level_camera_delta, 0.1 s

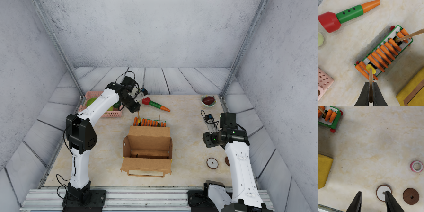R 250 679 380, -14 87 47, 97 2 26, 35. L -126 692 584, 32 91 26, 64 0 -77, 7. Camera 875, 0 75 66, 100 -1 0

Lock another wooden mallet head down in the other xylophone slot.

R505506503500501498501 L500500500500500500493
